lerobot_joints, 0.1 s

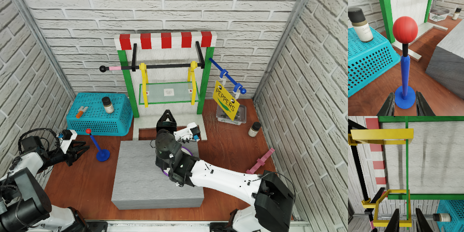R joints 60 84 59 27 61 88, 328 -37 352, 100 -3 1, 1 0 -100, 22. L joints 35 83 45 -31 65 66, 308 333 157, 64 -66 -39, -71 -71 2, 27. Camera -115 -57 903, 62 0 -78, 0 -100 1
{"right_j1.pos": 59.9, "right_j2.pos": 83.8, "right_j3.pos": 59.1, "right_j4.pos": 27.3, "right_j5.pos": 61.4, "right_j6.pos": 87.8, "right_grip.pos": 24, "left_j1.pos": 35.1, "left_j2.pos": 82.9, "left_j3.pos": 45.1, "left_j4.pos": -31.3, "left_j5.pos": 65.2, "left_j6.pos": 66.0, "left_grip.pos": 30}

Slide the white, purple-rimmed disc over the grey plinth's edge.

{"right_j1.pos": 59.9, "right_j2.pos": 83.8, "right_j3.pos": 59.1, "right_j4.pos": 27.3, "right_j5.pos": 61.4, "right_j6.pos": 87.8, "right_grip.pos": 25, "left_j1.pos": 35.1, "left_j2.pos": 81.9, "left_j3.pos": 46.3, "left_j4.pos": -32.7, "left_j5.pos": 65.9, "left_j6.pos": 66.1, "left_grip.pos": 31}
